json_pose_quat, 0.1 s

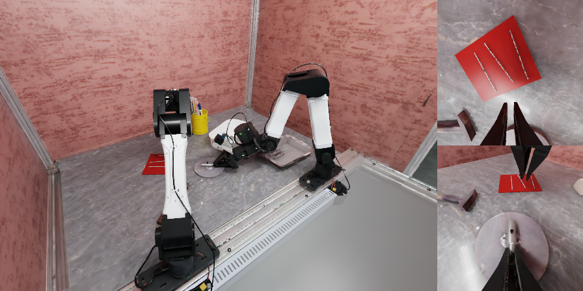R 291 1 24, 49 69 -53, 81 -58 -1, 11. L 424 124 56, 13 23 -96, 50 -85 -14, 13. Camera -270 375 561, 69 -47 -55, -57 -82 0
{"right": {"position": [0.291, 0.001, 0.024], "rotation": [0.226, -0.777, -0.399, -0.431], "gripper": 0.011}, "left": {"position": [0.424, 0.124, 0.056], "rotation": [0.097, -0.958, -0.252, -0.095], "gripper": 0.013}}

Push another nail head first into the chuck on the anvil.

{"right": {"position": [0.292, 0.001, 0.024], "gripper": 0.000}, "left": {"position": [0.439, 0.136, 0.056], "rotation": [0.137, -0.861, -0.458, -0.175]}}
